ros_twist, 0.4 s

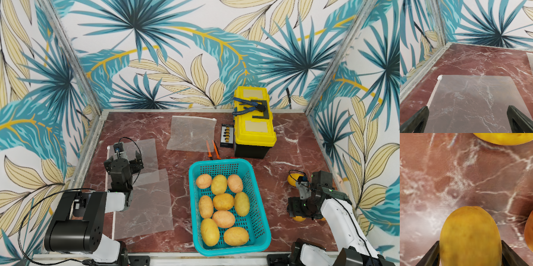R 177 -349 48, 22 0 -98, -9 -100 -2, 65. L 389 342 113, 92 25 -30, 26 -97 -1, 93. Camera -120 49 895, 63 -2 -78, -2 -100 2

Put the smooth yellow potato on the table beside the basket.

right_twist: {linear: {x: 0.000, y: -0.002, z: -0.046}, angular: {x: 0.00, y: 0.00, z: 0.00}}
right_gripper: {position: 0.024}
left_twist: {linear: {x: 0.000, y: 0.000, z: 0.000}, angular: {x: 0.00, y: 0.00, z: 0.00}}
left_gripper: {position: 0.093}
